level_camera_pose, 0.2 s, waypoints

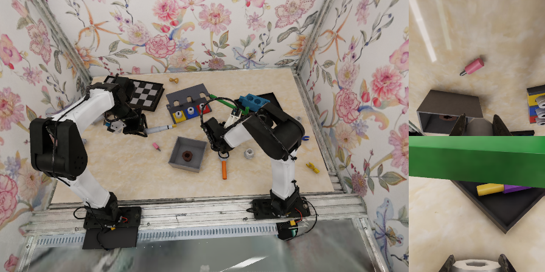R 112 805 550, 39 51 76, 88 4 -48, 41. L -256 719 473, 28 96 2, -4 -1 100, 27. Camera 834, -2 85 53, 100 3 0
R528701387539551576588504452041 L436680368528596502496499600027

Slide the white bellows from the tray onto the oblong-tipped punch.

R528702386538553576588503453000 L436680368528596502496499600000
